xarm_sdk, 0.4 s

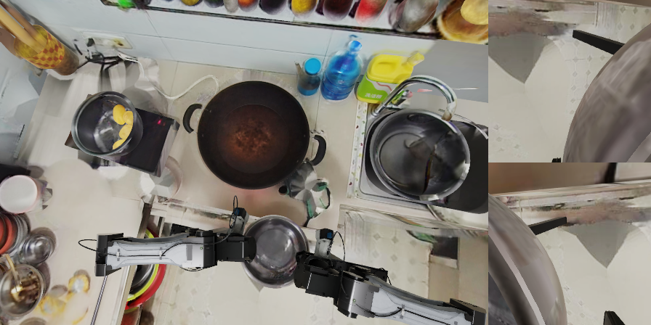R 36 -93 124, 17 36 -92, -6 -93 -37, 42. L 31 92 120, 1 -36 -93, 8 -93 36, 8. Camera 131 29 1042, 17 13 -98, 20 -97 -10
right.set_servo_cartesian([36.3, -92.5, 123.8, -157.9, -8.0, -6.9])
right.set_gripper_position(386)
left.set_servo_cartesian([31.1, 91.9, 120.3, 158.9, 0.9, 4.3])
left.set_gripper_position(72)

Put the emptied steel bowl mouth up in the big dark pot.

right.set_servo_cartesian([37.1, -90.4, 125.1, -157.0, -8.1, -7.5])
right.set_gripper_position(0)
left.set_servo_cartesian([33.0, 90.9, 124.4, 158.0, 0.3, 4.7])
left.set_gripper_position(0)
